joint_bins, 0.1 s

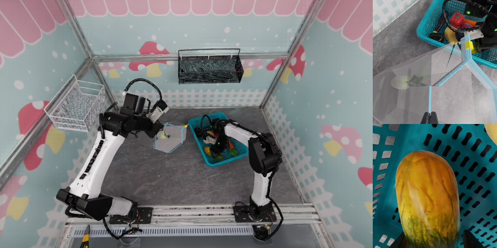R joints 22 113 83 -63 -8 -24, 314 -154 39, -12 9 -99, 71 -69 -15, 55. L joints -20 80 100 -69 17 23, 302 143 332, 48 -49 -73, -74 -67 -4, 1. Camera -132 34 876, 63 -1 -77, -1 -100 0

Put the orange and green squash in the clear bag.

128 128 128 128 128 128 105 128 128 128 128 128 128 0
